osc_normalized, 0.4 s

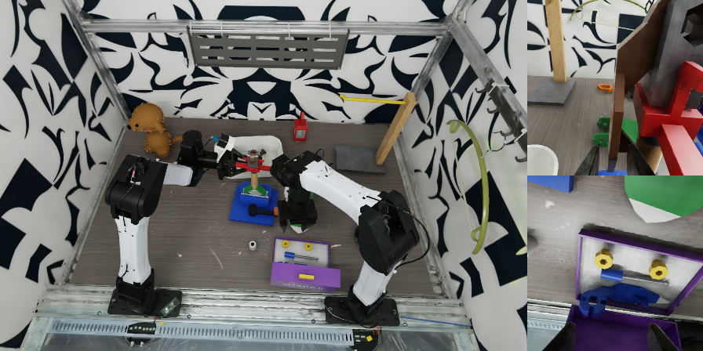R 198 -111 123, -22 3 -97, 13 -99 -6, 53. L 383 28 176, -11 -99 -1, -99 11 4, 24. Camera -169 -36 925, 56 2 -82, 4 -100 0

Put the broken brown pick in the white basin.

[-0.271, 0.068, -0.177, -0.058, 0.145, -0.109, -0.24, -0.003, 0.001, 0.001, 0.000, 0.000, 0.000, 0.50]
